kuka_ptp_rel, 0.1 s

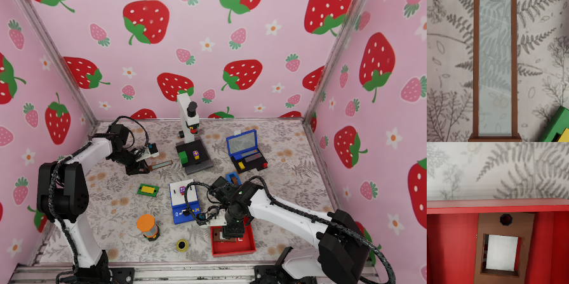R joints 49 76 51 -58 -8 -45, 137 -113 87, -2 20 -98, 100 6 -1, 60. L joints -3 112 83 -53 25 64, 391 214 78, 13 -43 -89, -94 -35 4, 26. Camera -141 -67 884, 64 -1 -77, -2 -100 -1

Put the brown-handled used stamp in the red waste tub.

R: PTP_REL {A1 -1.41, A2 -0.52, A3 0.19, A4 -0.81, A5 0.01, A6 0.16}
R: GRIP(60.1)
L: PTP_REL {A1 -1.41, A2 -1.25, A3 -1.02, A4 0.01, A5 -0.76, A6 -1.08}
L: GRIP(14.8)
